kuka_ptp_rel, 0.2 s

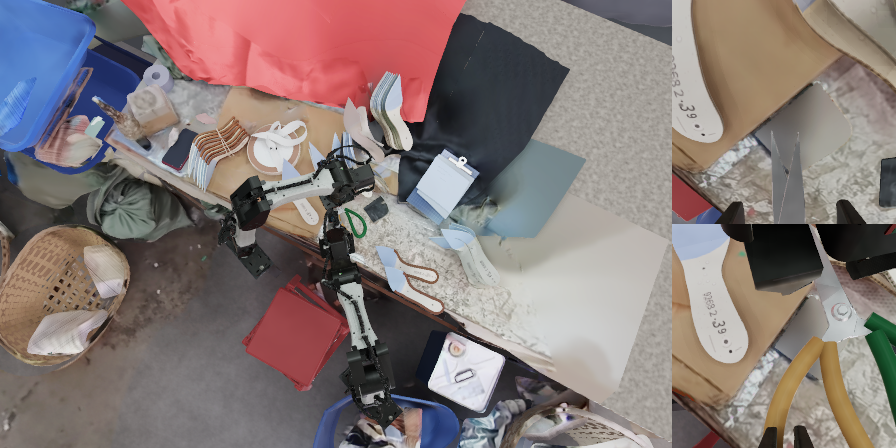R joints 62 107 75 -14 3 3, 246 133 123, 37 59 -72, 85 -53 0, 9. L joints -20 106 87 -73 -5 -94, 320 209 113, 0 9 -100, 96 -27 -3, 46. Camera 75 -70 1344, 15 17 -97, 74 -67 0

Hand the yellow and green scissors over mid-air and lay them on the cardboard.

R: GRIP(0.0)
L: PTP_REL {A1 0.02, A2 0.00, A3 -0.08, A4 0.13, A5 0.06, A6 -0.04}
L: GRIP(43.1)
